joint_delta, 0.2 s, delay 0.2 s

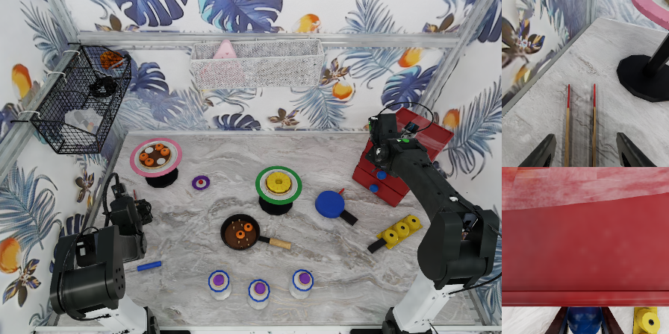R joints 4 103 90 -44 32 41, 453 -368 190, 49 -50 -71, -73 -69 -1, 29. L joints 15 94 27 37 -8 -7, 377 429 56, 79 36 -49, 42 -91 3, 60. Camera -116 58 874, 62 -1 -78, -1 -100 1

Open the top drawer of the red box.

R505493492498503505471 L504507503516494499501
